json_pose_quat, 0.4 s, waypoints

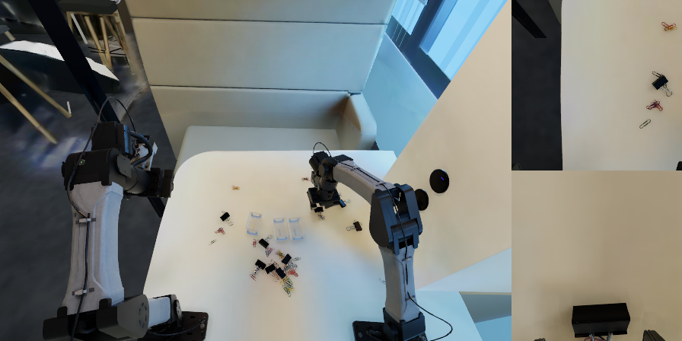R 410 -155 31, -1 0 -100, 18 -98 0, 55. L 276 357 316, 47 0 -88, 2 -100 1, 92. Camera -87 72 846, 63 2 -78, 5 -100 1
{"right": {"position": [0.410, -0.155, 0.031], "rotation": [0.001, 0.996, 0.089, -0.004], "gripper": 0.055}, "left": {"position": [0.276, 0.357, 0.316], "rotation": [0.003, 0.970, 0.013, 0.244], "gripper": 0.092}}

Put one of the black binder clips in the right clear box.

{"right": {"position": [0.408, -0.156, 0.009], "rotation": [0.004, 0.996, 0.088, -0.009], "gripper": 0.054}}
